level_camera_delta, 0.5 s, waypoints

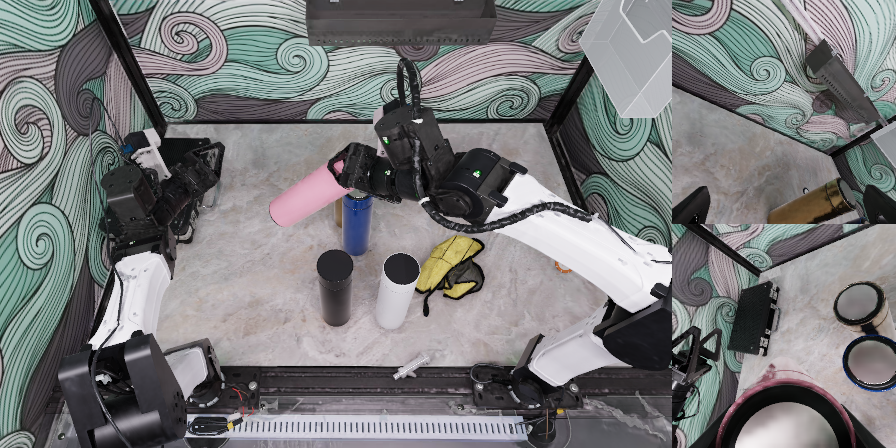R 15 523 451, -58 56 59, 76 63 15, 64. L -252 573 527, 38 11 92, 69 -69 -21, 99. Camera 858, -1 83 55, 100 1 0

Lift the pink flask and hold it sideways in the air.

R558434497524500571483 L572395445510544461500
